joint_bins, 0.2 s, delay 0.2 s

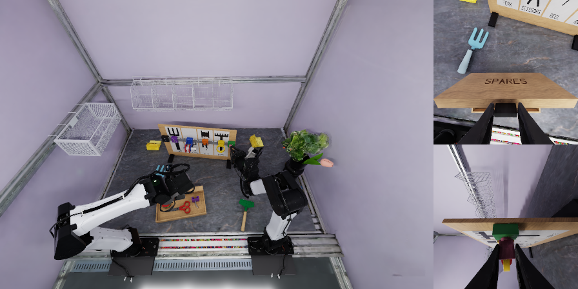R joints 17 100 33 68 -8 90, 432 -148 172, 91 41 0, 0 0 -100, 24. L joints -58 76 64 -66 -28 -65, 201 125 164, 49 8 -87, 16 -99 0, 36. Camera -120 -66 886, 63 0 -77, -1 -100 -1

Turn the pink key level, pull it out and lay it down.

128 128 128 128 128 128 45 141 134 131 138 131 143 94
